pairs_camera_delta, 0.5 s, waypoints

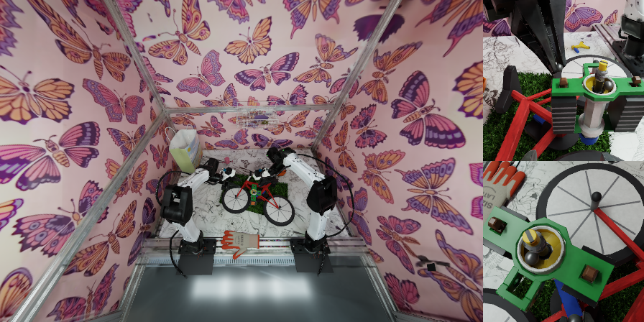R 111 137 784, -58 72 38, -40 -66 63, 9. L -18 129 783, 96 25 8, -15 76 -63, 41. Camera 883, -2 -64 -77

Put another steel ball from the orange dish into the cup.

R: position x=-13 y=+1 z=-37 rotation rx=+1.4 ry=-6.1 rz=+0.7 grip=-4 | L: position x=+0 y=+0 z=+0 rotation rx=-0.1 ry=-0.3 rz=+0.2 grip=-1
